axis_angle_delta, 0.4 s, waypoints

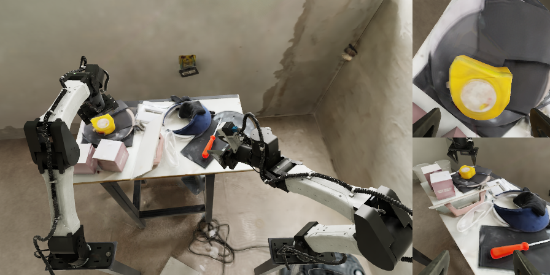R 295 -81 199, 53 78 -34, 82 -57 -1, 66. L 504 376 101, 21 18 -96, 66 -75 0, 94. Camera -129 -31 863, 56 -2 -83, -2 -100 1

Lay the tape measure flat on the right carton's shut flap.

right position: 0.0 0.0 0.0; rotation: -0.21 -0.29 -0.93 0.2; gripper: 6.6
left position: 1.2 1.1 0.0; rotation: 0.76 -0.48 0.43 2.6; gripper: 9.4
